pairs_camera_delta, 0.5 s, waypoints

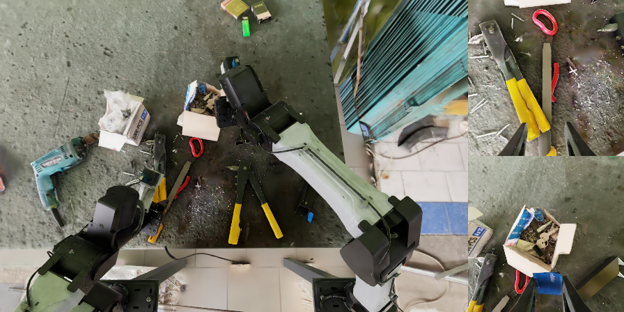R -21 -131 654, -35 -32 88, 93 -21 30, 28. L -195 114 650, 23 -25 94, 92 38 -13, 40. Camera 751, 0 -29 -96

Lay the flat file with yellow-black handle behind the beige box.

R: position x=-46 y=-25 z=+26 rotation rx=-3.4 ry=-3.1 rz=+3.0 grip=-4 | L: position x=-27 y=+68 z=+2 rotation rx=+0.1 ry=-0.8 rz=-0.9 grip=+5
